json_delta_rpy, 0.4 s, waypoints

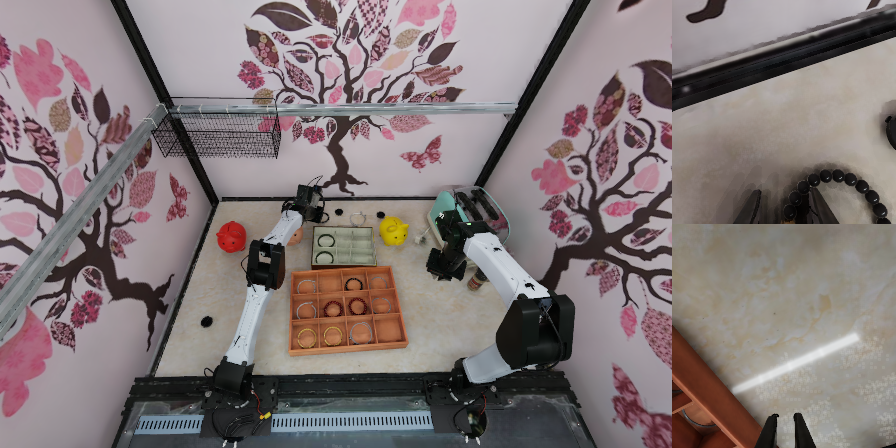R 285 -276 133, 8 1 -100, -45 -89 -5, 11. L 660 118 14, 63 -26 -73, -36 -93 1, 29. Camera -123 47 883, 64 -1 -77, -1 -100 0

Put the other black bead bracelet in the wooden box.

{"right": {"position": {"x": 8.6, "y": 4.2, "z": 5.0}, "rotation": {"roll": -0.3, "pitch": -1.2, "yaw": 1.2}, "grip": 0.28}, "left": {"position": {"x": -6.1, "y": 1.9, "z": -14.4}, "rotation": {"roll": 0.4, "pitch": 2.1, "yaw": 0.0}, "grip": 0.00}}
